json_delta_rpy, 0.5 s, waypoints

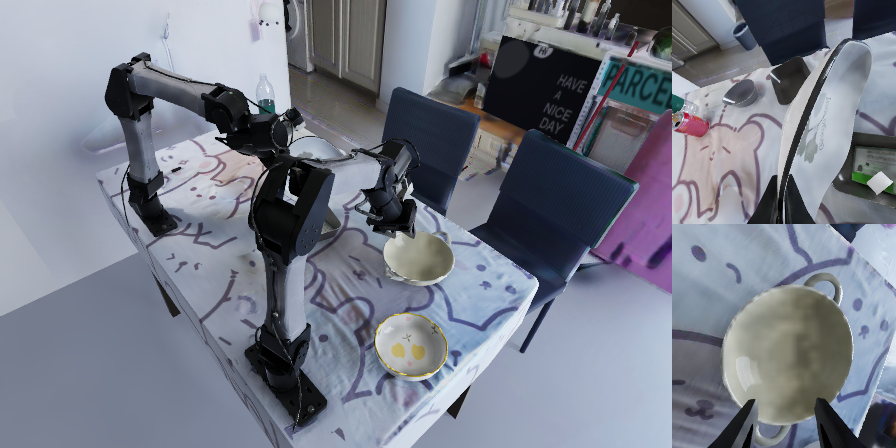R 392 -270 125, 44 -16 -89, 39 -86 34, 44. L 304 70 217, 75 22 -62, -1 -94 -35, 5. Camera -189 -709 791, 48 57 -67, 76 -65 0

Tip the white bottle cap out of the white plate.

{"right": {"position": {"x": 0.1, "y": 0.5, "z": 0.0}, "rotation": {"roll": 0.2, "pitch": -0.2, "yaw": -0.5}, "grip": 0.47}, "left": {"position": {"x": 40.0, "y": 31.6, "z": 0.0}, "rotation": {"roll": -32.7, "pitch": 13.7, "yaw": -8.7}, "grip": 0.00}}
